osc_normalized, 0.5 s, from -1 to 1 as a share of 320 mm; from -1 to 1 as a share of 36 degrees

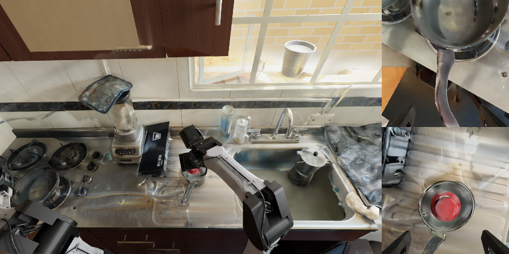R 354 -48 351, 43 11 -90, 22 -98 -2, 82. L 132 587 326, 37 30 -88, 48 -87 -10, 74. Camera -116 -62 1043, 70 4 -71, 2 -100 -3

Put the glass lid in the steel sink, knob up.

[0.001, 0.001, 0.001, 0.003, 0.000, 0.004, -0.71, 0.002, 0.002, 0.000, 0.001, -0.008, -0.002, -0.58]
